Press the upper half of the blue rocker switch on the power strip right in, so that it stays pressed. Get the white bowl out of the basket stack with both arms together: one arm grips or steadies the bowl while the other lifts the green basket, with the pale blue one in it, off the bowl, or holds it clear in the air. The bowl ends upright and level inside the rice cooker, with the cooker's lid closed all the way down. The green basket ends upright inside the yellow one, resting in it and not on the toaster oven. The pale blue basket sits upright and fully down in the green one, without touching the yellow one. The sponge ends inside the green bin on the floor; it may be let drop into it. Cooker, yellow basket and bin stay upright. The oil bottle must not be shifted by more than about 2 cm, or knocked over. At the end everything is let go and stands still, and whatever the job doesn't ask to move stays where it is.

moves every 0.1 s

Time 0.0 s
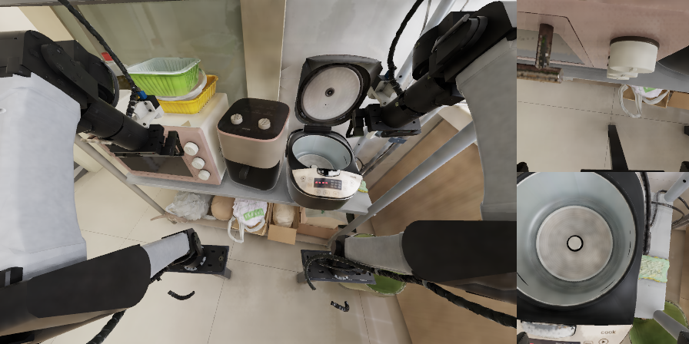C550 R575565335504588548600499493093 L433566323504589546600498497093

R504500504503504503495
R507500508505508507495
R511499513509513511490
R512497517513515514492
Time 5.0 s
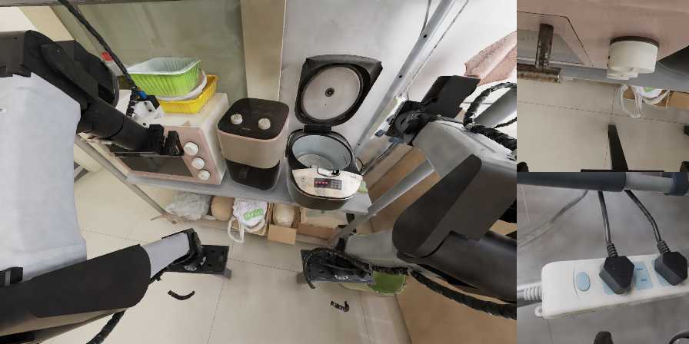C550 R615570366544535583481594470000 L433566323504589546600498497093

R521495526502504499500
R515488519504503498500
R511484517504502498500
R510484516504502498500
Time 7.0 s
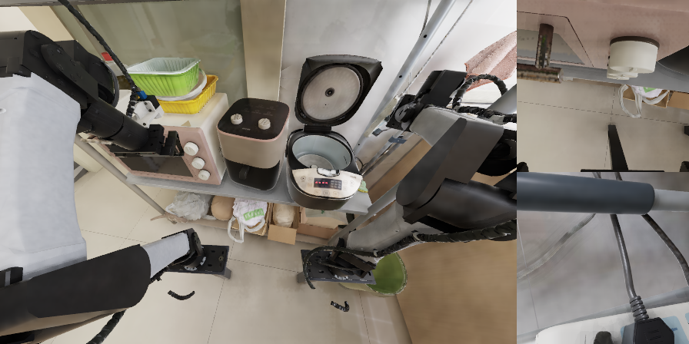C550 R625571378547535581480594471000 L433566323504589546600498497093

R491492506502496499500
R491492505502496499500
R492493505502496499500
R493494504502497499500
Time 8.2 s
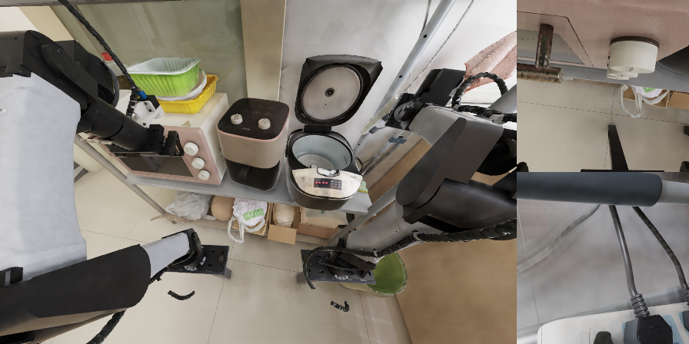C550 R624570379545534582482594471000 L433566323504589546600498497093

R497496502
R497496502
R498496501
R498496501
R498496501
R498496501
R498496501
R499496501
R499496501
R499496501
R499496501
R499497501
R499497501
R499497500
R499497500
R499497500
R499497500
R499497500
R499497494501501499500
R499497487501503499500
R496496480501504499500
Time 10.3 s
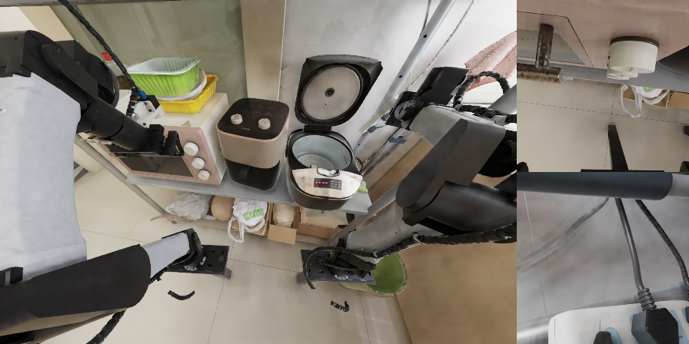C550 R622568378544532584482595473000 L433566323504589546600498497093

R495502476499505500500
R497507476497506501500
R500512479496506501500
R504523480493507503500
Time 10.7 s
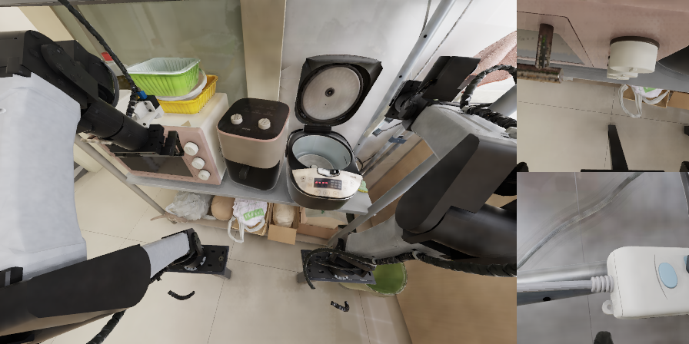C550 R612555377537519591489598484000 L433566323504589546600498497093

R521542474487513505500
R531554471483518506500
R535557473482519506500
R534555471482519506500
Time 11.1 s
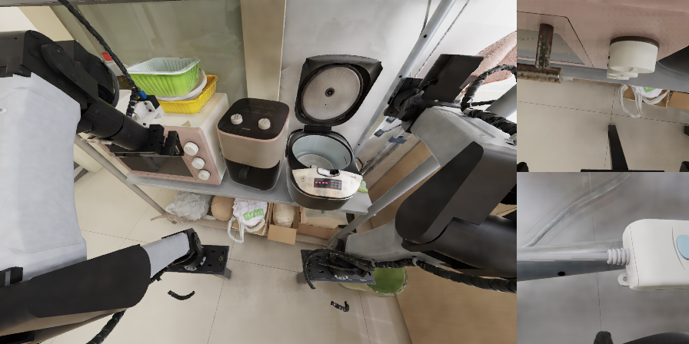C550 R609554376535517592490598486000 L433566323504589546600498497093

R533553470482519506500
R533553470482519506500
R534555472482519506500
R535558475481519507500
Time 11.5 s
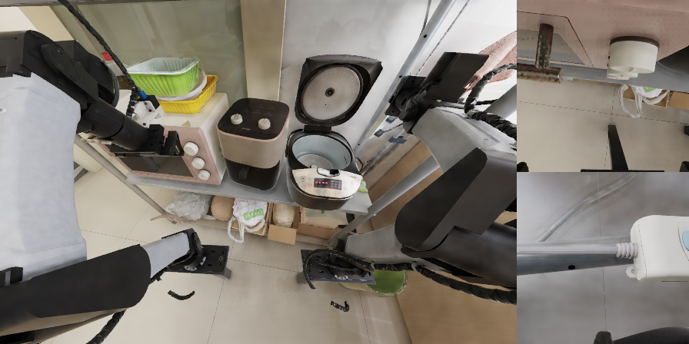C550 R608552375535515592491599487000 L433566323504589546600498497093

R536560477481519507500
R537559477481519507500
R537559477481519507500
R533554479482518507500
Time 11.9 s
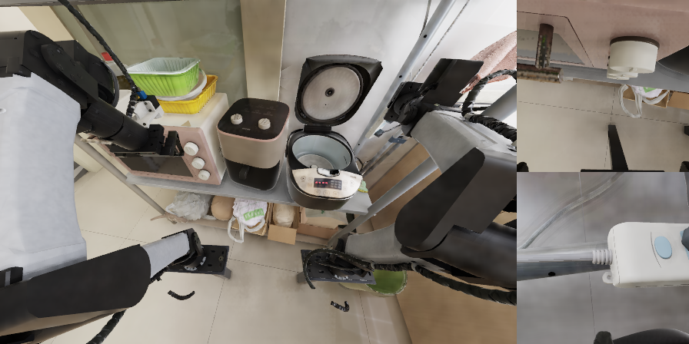C550 R610557373537521591488598483000 L433566323504589546600498497093

R529543481485517505500
R521532486488513503500
R516524490491510502500
R512516493493508501500
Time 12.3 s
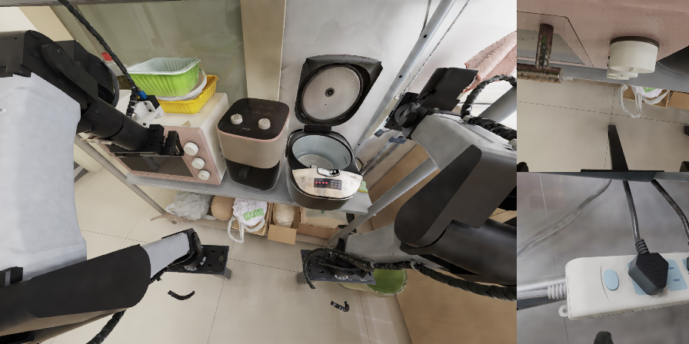C550 R615565370544530584482595475000 L433566323504589546600498497093

R507508495496505500500
R504502497498503500500
R501498499
R500496500
